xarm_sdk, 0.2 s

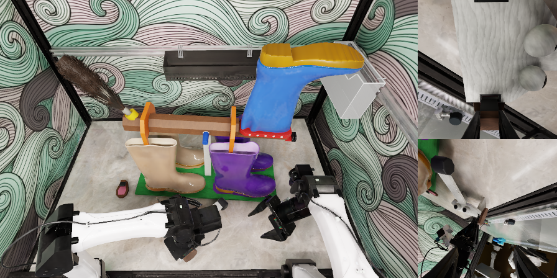R 130 -192 183, -5 67 -74, -78 -49 -39, 66. L 88 23 108, 0 1 -100, 61 -79 -1, 22. Camera -127 -56 888, 64 1 -77, 0 -100 -1
right.set_servo_cartesian([129.8, -192.0, 183.5, -152.3, 33.4, -41.6])
right.set_gripper_position(597)
left.set_servo_cartesian([87.8, 23.4, 108.4, -179.4, -0.6, 37.9])
left.set_gripper_position(196)

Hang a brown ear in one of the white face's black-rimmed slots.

right.set_gripper_position(608)
left.set_servo_cartesian([87.9, 22.3, 102.6, -179.6, -0.3, 37.7])
left.set_gripper_position(150)
